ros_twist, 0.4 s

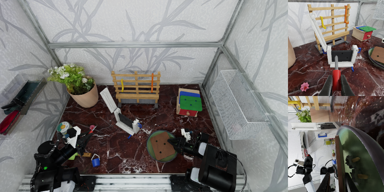R 201 -213 85, 41 88 -24, -12 -21 -97, 22. L 185 217 230, 80 -56 -21, -58 -82 0, 12. Camera -111 -71 898, 63 1 -78, 0 -100 -1

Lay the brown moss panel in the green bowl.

right_twist: {linear: {x: 0.052, y: -0.034, z: -0.007}, angular: {x: 0.00, y: 0.00, z: 0.00}}
right_gripper: {position: 0.021}
left_twist: {linear: {x: 0.000, y: 0.000, z: 0.000}, angular: {x: 0.00, y: 0.00, z: 0.00}}
left_gripper: {position: 0.000}
